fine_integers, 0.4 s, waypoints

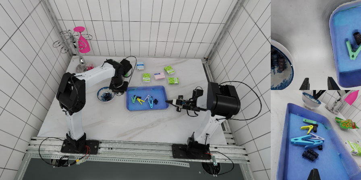R 285 -193 52, 26 95 -18, 88 -15 46, 0. L 313 106 93, 5 -2 -100, -12 -99 2, 27. Camera -176 -15 833, 57 3 -82, 5 -100 -1
28470,-19284,5179,-13102,-16255,-15956,0,31279,10625,9281,31158,-1878,727,2654

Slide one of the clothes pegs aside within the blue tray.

28451,-19458,4122,-13659,-16456,-15539,0,29898,2258,5456,31445,897,38,3040
